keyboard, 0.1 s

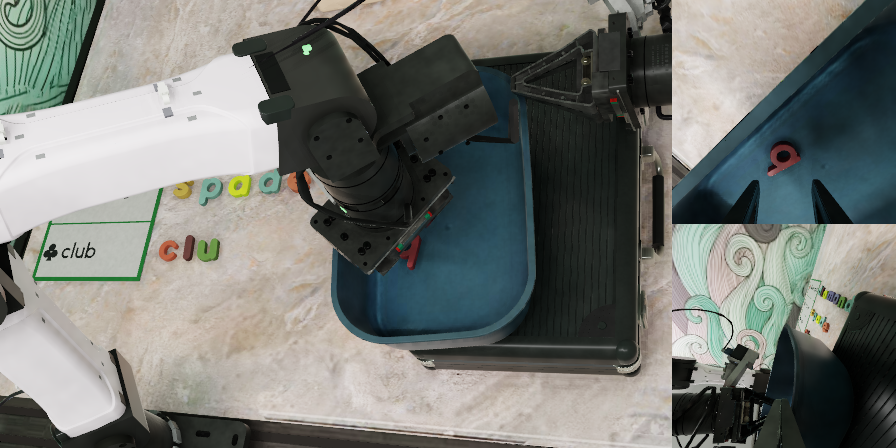R -74 647 462, -99 4 17, 8 97 23, 0. L -196 674 352, -8 99 11, 72 -2 69, 37. Camera 779, -32 83 46, 93 36 0

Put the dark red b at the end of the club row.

L> f2
